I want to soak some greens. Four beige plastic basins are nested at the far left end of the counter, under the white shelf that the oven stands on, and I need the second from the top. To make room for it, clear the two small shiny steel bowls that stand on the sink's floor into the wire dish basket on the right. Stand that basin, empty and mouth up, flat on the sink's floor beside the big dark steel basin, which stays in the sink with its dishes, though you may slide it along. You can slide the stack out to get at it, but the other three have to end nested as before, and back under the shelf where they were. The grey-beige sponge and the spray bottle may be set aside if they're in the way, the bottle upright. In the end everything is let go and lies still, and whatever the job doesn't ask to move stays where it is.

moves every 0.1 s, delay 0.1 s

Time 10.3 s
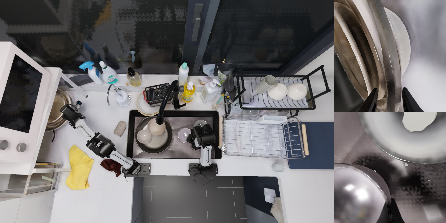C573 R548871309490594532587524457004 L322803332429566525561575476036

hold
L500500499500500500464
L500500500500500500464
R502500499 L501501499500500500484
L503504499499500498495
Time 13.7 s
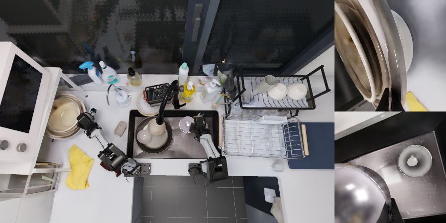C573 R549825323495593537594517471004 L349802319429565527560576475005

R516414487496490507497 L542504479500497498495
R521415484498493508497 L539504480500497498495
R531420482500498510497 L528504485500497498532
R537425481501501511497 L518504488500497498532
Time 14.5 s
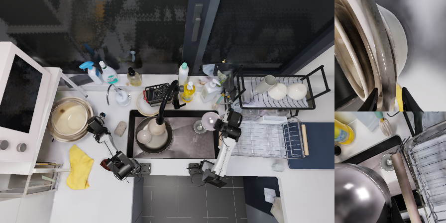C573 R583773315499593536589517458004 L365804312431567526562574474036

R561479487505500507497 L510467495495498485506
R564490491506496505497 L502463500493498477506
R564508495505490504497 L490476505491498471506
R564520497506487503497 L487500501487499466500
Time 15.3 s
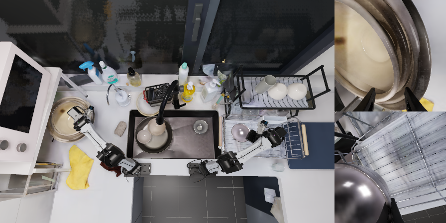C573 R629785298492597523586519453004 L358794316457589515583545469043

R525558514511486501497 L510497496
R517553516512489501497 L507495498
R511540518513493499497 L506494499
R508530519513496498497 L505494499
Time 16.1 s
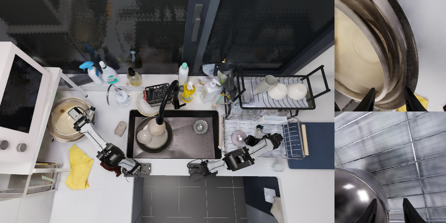C573 R636812297487597522592520466039 L360795315461591514585541467043

R501498516510500502500 L505494499
R501498515510500502500 L504494499
R500498515510500502500 L504494499
R500498515510500502500 L504494499
R500498515510500503500 L505494499
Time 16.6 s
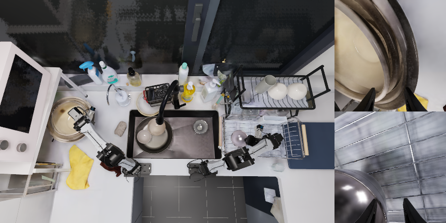C573 R637812297488597523592519466039 L360795315461591514585541467043

R499498515510500503500 L505494499
R499498515510500503500 L504494499
R499498515510500503500 L503494498
R499498515510500503500 L503494498
R499498515510500503500 L503494498
R499498514509500503500 L504494499
R499499511507500503500 L504494499
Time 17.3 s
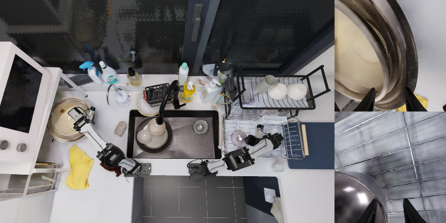C573 R637811298488596525592520467039 L360795315461591514585541467043

R499499509505500502500 L503494499
R499498507505500502500 L503494498
R499498507504500501500 L503493498
R499498507504500501500 L503494499
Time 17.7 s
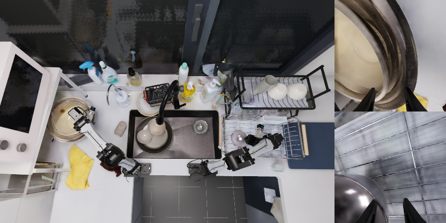C573 R637812299487595527592522467039 L360796315461591514585541467043

R499498506504500501500 L503494499
R499498506504500501500 L503493499
R499498506504500502500 L503493499
R498498506504500502500 L503493499
R498498506503500502500 L502493499
R498498506503500502500 L502493499
R498498505503500502500 L502494499
R498498505503500502500 L502494499
R498498505503500501500 L502494499
R498498505503500502500 L502494499
R498498505503500502500 L502495499
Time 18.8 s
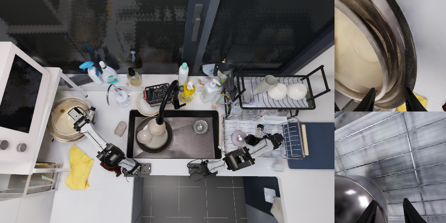C573 R637812299487595528592522468039 L360795314461591514585541467043

R498499505503500502500 L501496499
R498498506503500502500 L501497499
R498498505503500502500 L501498499
R498498506503500502500 L501498500
R498498505503500502500 L501498500
R498499505503500502500 L501498500
R498498506503500501500 L501498499
R498499505503500502500 L501498500
R498499505503500502500 L501498499
R498498505503500502500 L501498499
R498498505503500502500 L501498500
R498498505503500502500 L501498499
R497482506503500501500 L497502500498504497500
R495466506503500501500 L493506500496509493500
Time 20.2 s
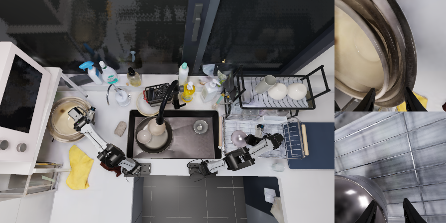C573 R637811299487595528592522468039 L361794314461591514585541467043

R482443505503498498500 L489511501495514489492
R467427504503497495500 L486521499493516486492
R443422505504493491500 L492529498493513487495
R428421506505489487500 L498529499494510490500
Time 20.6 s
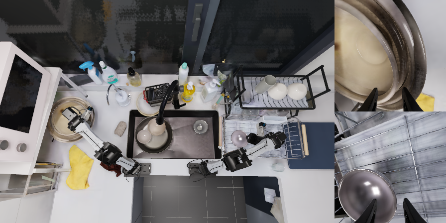C573 R634799300490595529594519471039 L356794315468594516584535459036

R420433510506484484500 L502525501496507493500
R416450510506481483500 L499523502497505496500
R416469515507477483500 L497525502498503497500
R419478519509474481500 L495528503498502498500
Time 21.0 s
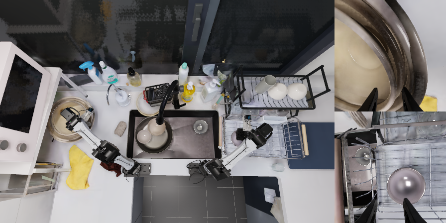C573 R607777306500593537600502494039 L355798316473595515583531453036

R423492523511472482505 L493528503499502500500
R427502528513471482505 L491526504500502502500
R434521530511474485500 L489523505502502504494
R440532533510477487500 L487519506503501506494
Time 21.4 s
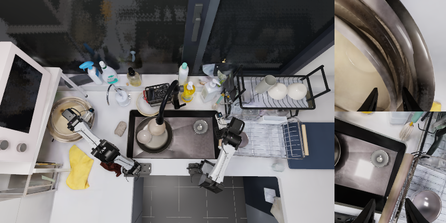C573 R576777311498590543593486533044 L354803317473595516582532453035

R452546534508484489500 L489512504502501506500
R460552534508490490500 L491506503502501505500
R471561532507497492500 L494502500501501503500
R478566531506501493500 L496501499
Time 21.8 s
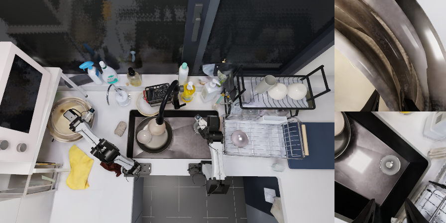C573 R558793315495592540581480556044 L353806318470593519581535453031

R487571528505506494500 L497501498
R491571525506508495500 L497501498
R496572522507510497500 L497501499
R499572519508512498500 L497500498
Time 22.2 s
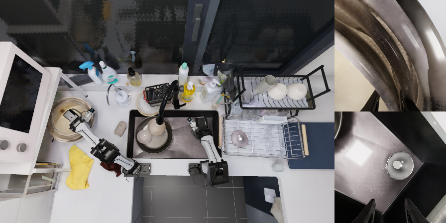C573 R552822316501595531577480560044 L352807318469593519581536453031

R502569520509512499500 L497500498
R502566522510512500500 L497500498
R502552528512510501500 L497501498
R501540533514508502500 L497500498
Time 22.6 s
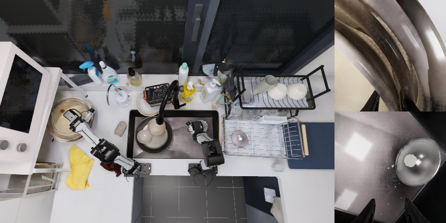C573 R553850313508597522581481556044 L352807318469593519581536453031

R499517534515506502500 L497500498
R499502530514504502500 L497500498
R499493523512503501500 L498500498
R500493517508503501500 L497500498
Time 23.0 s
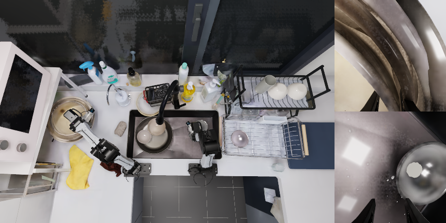C573 R553861318507596528583479551044 L352807318469593519580536453031

R501495511506503500500 L498500499
R502496508505503500500 L498500499
R501496508504503500500 L498500499
R502496507504503500500 L498500499
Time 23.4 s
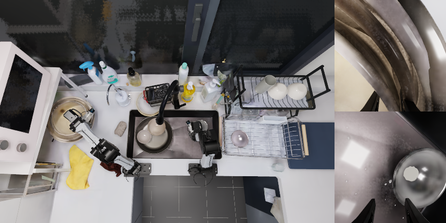C573 R553861319507595531583478551044 L352807318469593519580536453031

R502496506504503500500 L498500499
R502496506504503500500 L498500499
R501496506504503500500 L498499499
R501496506504503500500
R501496506504503500500
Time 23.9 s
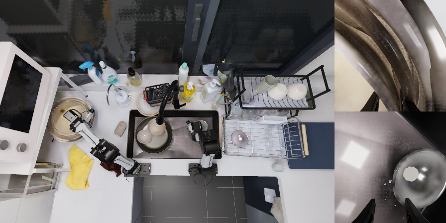C573 R553861319507595531583478550044 L352807318469593519580537452031

R501496506504503500500
R502497506503503500500
R502496506503503500500
R501497505503502500500
R501497505503502500500
R500505511503502500500
R499514516503502500500
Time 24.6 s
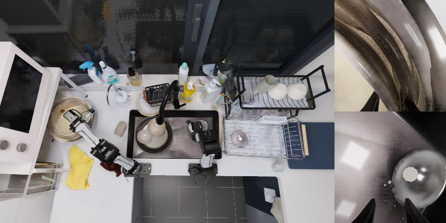C573 R553861320507595532584477550044 L352807318469593519580537452031

R499521518503502499500
R499520522504502500500
R500515523505502500500
R500513524506502500500
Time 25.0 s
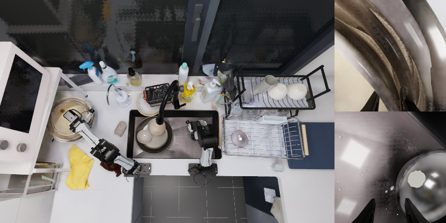C573 R553868321508595529584478550044 L352807318469593519580537452031

R501507519505502500500
R501503514505501500500
R501498511504501500460 L500500500500500500469
R500498510504501500460 L500500500500500500469
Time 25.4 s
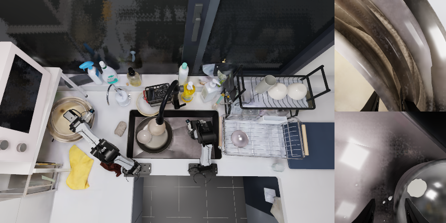C573 R553871324507595530584478549044 L352807318468593519580537453031

R500499507503501500477 L500500501500500500487
R499500505 L506506501498501497492
R499500504 L505505501498501498492
R499500504 L504505501499501498492
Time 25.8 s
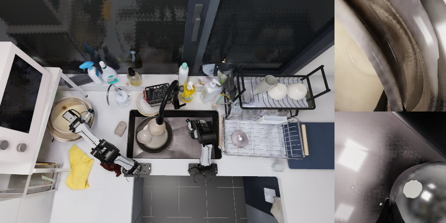C573 R553871326509594533584475548004 L350805317466592520580539454008

R499500504 L504505500
R499500504 L504505500
R499500504 L504505500
R499500504 L504505501
R499500504 L504505501
R498500503 L505505501
R498500502 L504505501
L504505501
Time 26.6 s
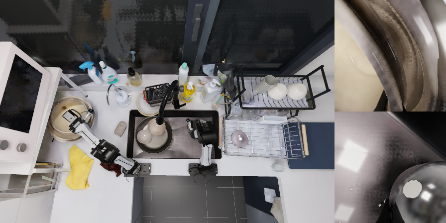C573 R554871326509594534584475548004 L350805317466592520580539454008

L504505501
L504505501
L504505501
L504505500
L504505500
L504505500
L503505499
R499486500 L498480504502500504492
R499470500499499500497 L492455508506500510492
R496445499498495500497 L490429509509500514492
R495423501499492498497 L487403511513499520492
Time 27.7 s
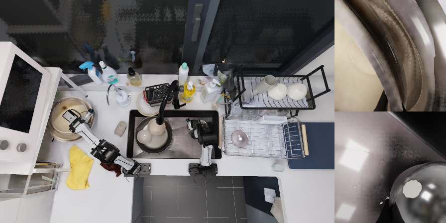C573 R553868326507594532585477548004 L351804317467593519580538453008

R493412497497487497497 L489390510514499522492
R493412489494482495497 L494389506514499521492
R494415476491479495497 L503400500511499517492
R497417466489477494497 L510413494509499513493
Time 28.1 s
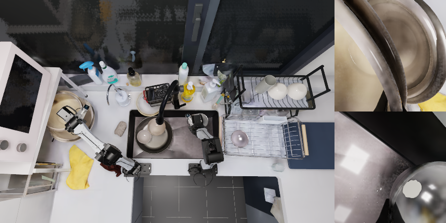C573 R549840330502593537580476555004 L350779319456586527574552457008

R500416463491477494497 L528437482506501509492
R501413465494477495497 L543452471506503507493
R505412466498479496497 L558467462506505507493
R508411467501481496497 L563474460507506507493
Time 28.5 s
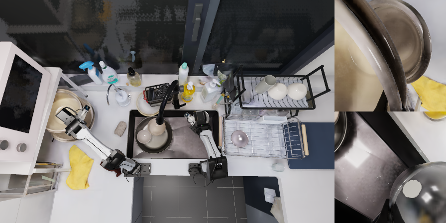C573 R547812326497593536568476570004 L360766311454584529572554457008

R517413466504486496497 L561479464508507507493
R525415466505489496497 L558482469508508507493
R541423463504497495497 L557491474508510506493
R551431461502503494497 L560498477507512505493
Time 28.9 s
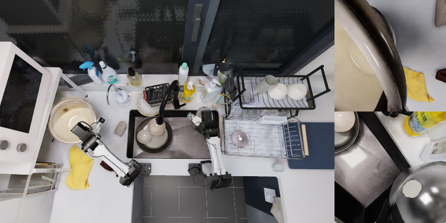C573 R550787321493591541560471574004 L381764296455584531570555453008

R565450458496513494497 L562510484506515504493
R572465457492519495497 L564517491506518503493
R578484459488524498497 L563526500505521501493
R578497464486525501497 L562531505505521500493
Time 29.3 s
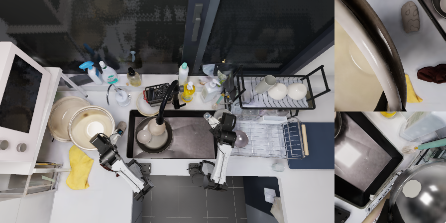C573 R571767313504590544571467562004 L404770286460583538562555444008

R577508470487524503497 L563534509504523499493
R575512476489522504497 L565535508504522498493
R574516481494518503497 L565530506503524498493
R574518485497516502497 L564525505502525498493
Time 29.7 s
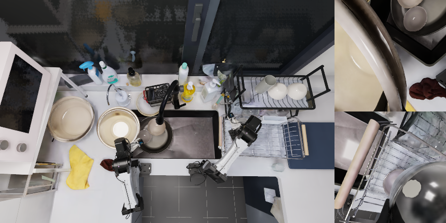C573 R604771305512596525592480534004 L434787285483587547533550420008

R575521487500513500497 L557514505503525498493
R577522491503511498497 L553507508504525498493
R577526494506508495497 L555504515505527499493
R577529496507506493497 L563505521505531499493
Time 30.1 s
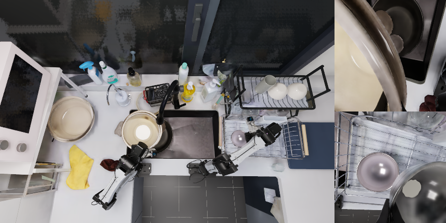C573 R629782299510598519598487514004 L456796282505590543495543410008

R570536499508504491497 L575507531507536497493
R564543501507502490497 L585508537508541495493
R546545502506500490497 L592509542510543492493
R532544503505498491497 L597509545511545490493
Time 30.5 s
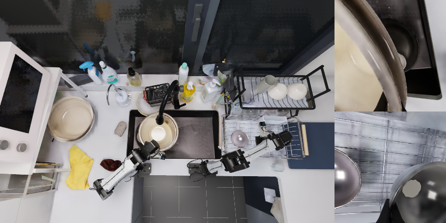C573 R649797296515596523599484504004 L474804287515593534459537416008

R518534503504497492497 L598509546511543489493
R513525504503497492497 L597508546511540488493
R510511503503497493537 L595504545512536487493
R506504501502497495537 L595499546512533485493
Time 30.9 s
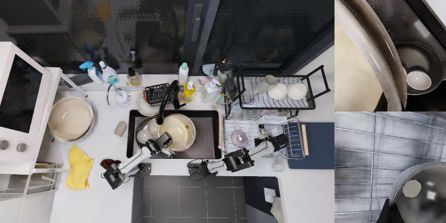C573 R655810297519595525598479503009 L497816295524595522429532438008

R500501499500498498525 L594500546512530484493
R499500498 L590505544511527484493
R497488497 L577513536509522486493
R496475496 L564519528507518487493
